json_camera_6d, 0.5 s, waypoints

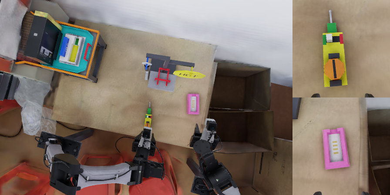R 240 129 852, 10 -65 75, 99 14 -2, 40. L 5 175 928, 19 -61 77, 97 21 -8, 46. Camera 1010, 0 -6 -100
{"right": {"position": [0.240, 0.129, 0.852], "rotation": [0.097, -0.749, -0.656, 0.990, 0.142, -0.015], "gripper": 0.040}, "left": {"position": [0.005, 0.175, 0.928], "rotation": [0.111, -0.763, -0.636, 0.975, 0.208, -0.079], "gripper": 0.046}}

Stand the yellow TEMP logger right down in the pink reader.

{"right": {"position": [0.240, 0.129, 0.852], "rotation": [0.097, -0.744, -0.661, 0.991, 0.137, -0.008], "gripper": 0.040}, "left": {"position": [0.005, 0.173, 0.925], "rotation": [0.108, -0.767, -0.633, 0.975, 0.206, -0.083], "gripper": 0.046}}
